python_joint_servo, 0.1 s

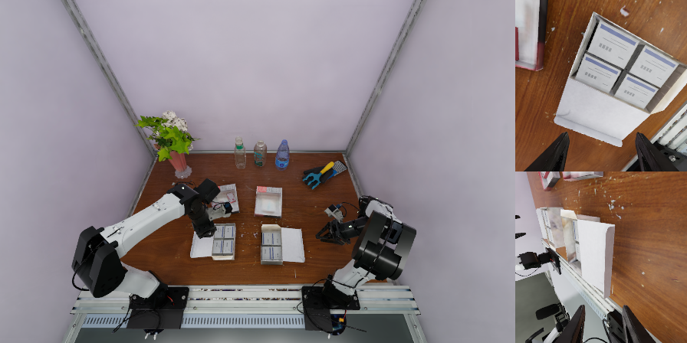R joints -30 94 53 -83 -41 -44, 189 -294 115, -1 77 -64, -1 -64 -77, 36. L joints -35 85 68 -68 2 27, 217 146 137, 4 -8 -100, -89 -46 0, 59. Camera -120 -47 889, 64 0 -77, 0 -100 0
right.servo_j([-0.522, 1.640, 0.934, -1.444, -0.718, -0.769])
right.gripper.move(0.036)
left.servo_j([-0.614, 1.492, 1.187, -1.185, 0.042, 0.474])
left.gripper.move(0.059)

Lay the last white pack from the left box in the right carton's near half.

right.servo_j([-0.525, 1.641, 0.935, -1.449, -0.715, -0.772])
left.servo_j([-0.477, 1.421, 1.156, -1.224, 0.056, 0.544])
